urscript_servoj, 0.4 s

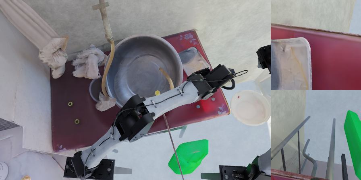R joints -11 113 95 -62 -6 61, 412 -374 112, 18 7 -98, -93 -30 -20, 0. L joints -58 149 130 -39 -28 21, 397 -166 51, 65 -13 -75, -73 -38 -57, 46. Camera -5 -1 855, 39 15 -91, 6 -99 -14
servoj([-0.1955, 1.9804, 1.6574, -1.0800, -0.1039, 1.0718]) # right
rq_move(255) # right
servoj([-1.0051, 2.6028, 2.2632, -0.6819, -0.4962, 0.3641]) # left
rq_move(128) # left

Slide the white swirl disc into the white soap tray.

servoj([-0.9648, 2.6709, 2.3034, -0.6271, -0.4732, 0.4195]) # left
rq_move(131) # left
